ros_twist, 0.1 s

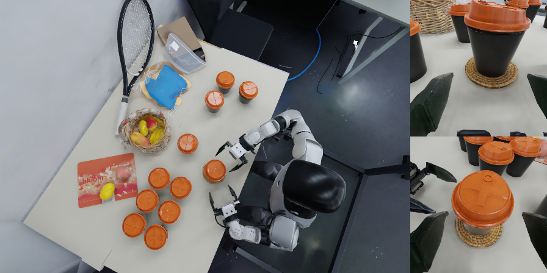R 248 -14 117, 42 80 -43, 89 -45 3, 81. L 218 95 58, 71 -69 -17, -70 -72 0, 81. Camera 277 126 955, 11 -24 -96, -91 -41 0

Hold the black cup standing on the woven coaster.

right_twist: {linear: {x: 0.010, y: 0.011, z: 0.029}, angular: {x: -0.13, y: 0.10, z: 0.14}}
right_gripper: {position: 0.081}
left_twist: {linear: {x: -0.004, y: -0.006, z: -0.002}, angular: {x: 0.00, y: 0.00, z: 0.00}}
left_gripper: {position: 0.082}
